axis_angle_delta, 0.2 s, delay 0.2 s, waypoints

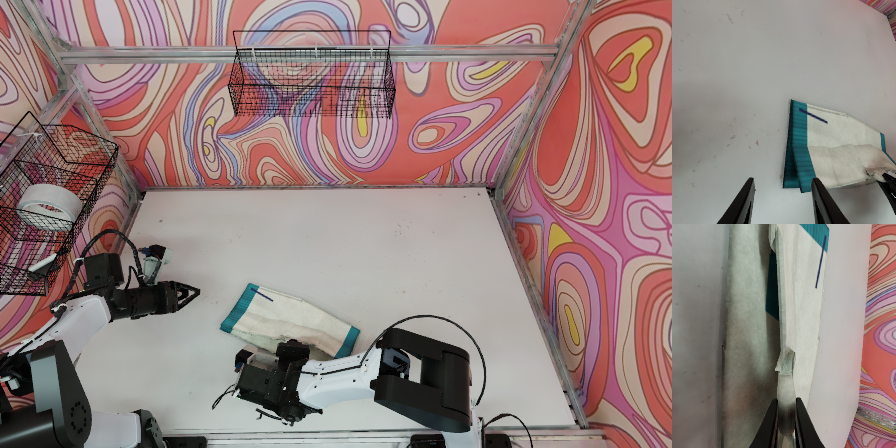R 208 40 53, 79 6 -61, 61 -15 78, 11. L 314 283 109, 52 -57 -64, -25 -81 53, 40. Camera -123 -55 887, 63 0 -77, -1 -100 0

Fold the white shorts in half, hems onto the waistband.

right position: 0.0 0.1 0.4; rotation: 0.43 -0.81 -0.40 3.9; gripper: 0.0
left position: 0.1 -0.1 0.0; rotation: 0.97 -0.07 0.23 0.1; gripper: 4.0
